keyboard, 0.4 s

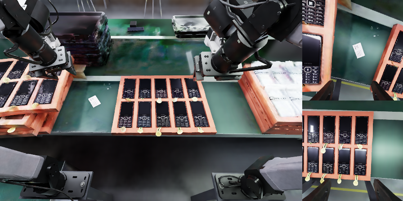R 174 307 329, -5 91 40, 100 3 5, 72. L -304 337 378, 0 96 29, 96 -8 28, 60. Camera 537, 0 79 61, 100 0 0

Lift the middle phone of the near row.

R> a42 f18 s2 k1 x1 L> d10 f28 w10 k3 q5 l2
